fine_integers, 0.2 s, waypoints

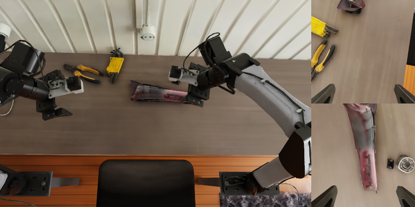R 312 -164 115, 5 44 -90, 99 -17 -2, 91. L 254 223 154, 7 -46 -89, -98 -18 2, 91. Camera 18 -13 865, 31 -6 -95, 0 -100 6
31206,-16354,11541,-21365,-17967,-4742,9072,25372,22272,15439,21307,-17764,5089,9142

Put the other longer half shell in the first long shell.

30432,-16594,12241,-21178,-18103,-4962,9154,25373,22271,15442,21292,-17755,5097,9200
